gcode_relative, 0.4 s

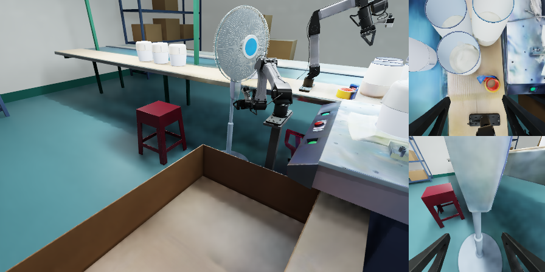R -376 38 -106, -88 39 -25, 42 91 -4, 91. L 270 354 310, 47 0 -88, -1 -100 0, 92. Camera 231 -1288 421, -49 72 -49, 82 57 1

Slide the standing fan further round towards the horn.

T1 G91 G1 X9.7 Y-4.7 Z-3.2 A-0.9 B-1.6 C-0.1 S92.0
